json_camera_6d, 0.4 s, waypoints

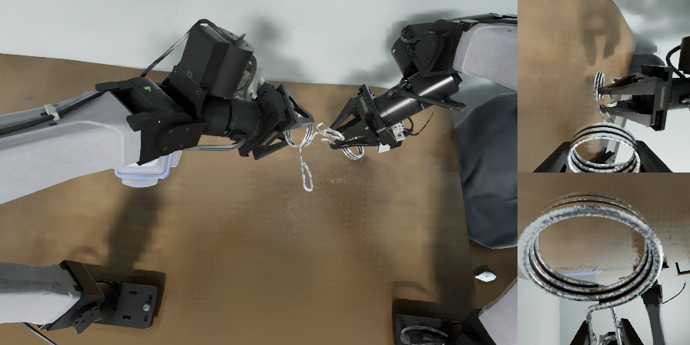R 145 -65 516, -73 41 54, 13 86 -49, 26. L 60 -73 459, 79 3 61, 55 -48 -68, 56. Camera 565, -5 -39 -92
{"right": {"position": [0.145, -0.065, 0.516], "rotation": [0.666, 0.286, 0.688, 0.131, 0.864, -0.487], "gripper": 0.026}, "left": {"position": [0.060, -0.073, 0.459], "rotation": [-0.271, -0.878, 0.394, 0.551, -0.477, -0.684], "gripper": 0.056}}

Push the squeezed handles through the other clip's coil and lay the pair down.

{"right": {"position": [0.138, -0.062, 0.502], "rotation": [0.661, 0.278, 0.697, 0.136, 0.869, -0.476], "gripper": 0.000}, "left": {"position": [0.073, -0.072, 0.456], "rotation": [-0.222, -0.903, 0.368, 0.514, -0.429, -0.743], "gripper": 0.016}}
